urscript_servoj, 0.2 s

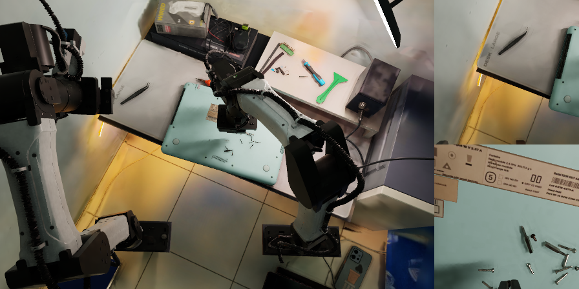R joints 32 110 82 -64 -1 34, 294 -44 70, -3 -1 -100, -3 -100 1, 2. L joints 13 76 98 -85 6 12, 269 275 313, 46 0 -89, 0 -100 0, 94. Camera -15 10 892, 31 0 -95, 3 -100 1
servoj([0.5623, 1.9250, 1.4366, -1.1152, -0.0092, 0.5890]) # right
rq_move(249) # right
servoj([0.2312, 1.3279, 1.7074, -1.4782, 0.1064, 0.2035]) # left
rq_move(0) # left

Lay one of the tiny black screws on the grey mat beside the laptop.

servoj([0.5602, 1.8917, 1.4531, -1.1367, -0.0089, 0.5869]) # right
rq_move(255) # right
